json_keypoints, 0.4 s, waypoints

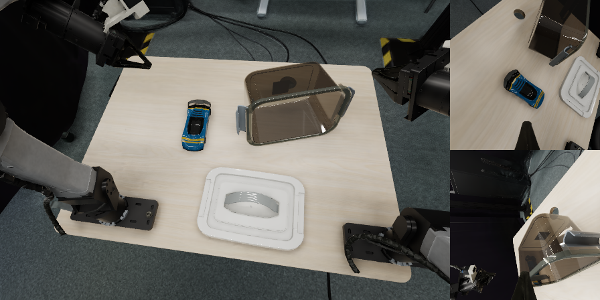R 272 -220 221, 74 53 -41, -22 -39 -89, 0. L 281 244 208, 14 -67 -73, -79 -52 32, 0. Camera -81 1 556, 44 12 -89, 13 -99 -6
{"right": {"points": [183.1, -284.1, 270.2, 274.1, -216.4, 229.7, 269.8, -224.3, 211.8]}, "left": {"points": [263.9, 325.0, 294.8, 272.6, 239.2, 210.7, 288.5, 249.5, 204.3]}}

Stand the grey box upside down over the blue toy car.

{"right": {"points": [276.6, -347.2, 219.4, 320.9, -243.8, 176.6, 316.3, -251.2, 158.6]}, "left": {"points": [307.3, 251.4, 199.0, 269.3, 150.5, 145.4, 287.7, 149.7, 137.7]}}
